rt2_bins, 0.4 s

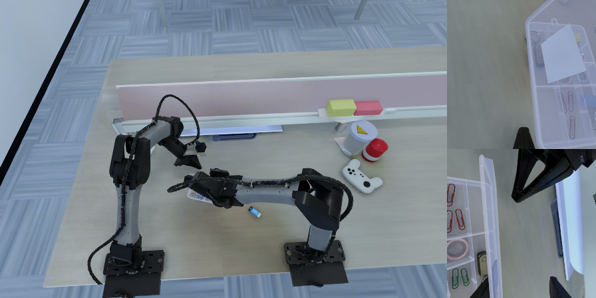R 265 21 107, 73 9 -67, 67 -22 71, 51. L 344 88 51, -35 -64 -69, -93 33 16, 0. Camera -167 5 944, 55 -2 -83, -5 -100 -1

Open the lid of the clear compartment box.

0 156 120 134 136 156 128 133 133 175 140 137 125 216 63
